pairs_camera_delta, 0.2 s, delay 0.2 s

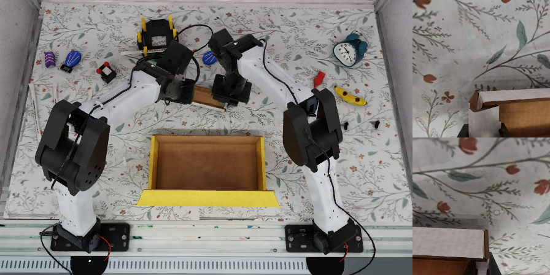R 58 -98 917, -12 40 91, 97 25 2, 8. L -69 -130 915, 18 -2 98, 97 19 -17, 21. Camera 867, 1 -31 -95

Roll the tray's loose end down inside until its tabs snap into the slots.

R: position x=+18 y=-4 z=+7 rotation rx=+2.1 ry=+5.0 rz=-2.5 grip=-7 | L: position x=-23 y=-33 z=-24 rotation rx=-6.4 ry=+19.1 rz=-3.8 grip=-5
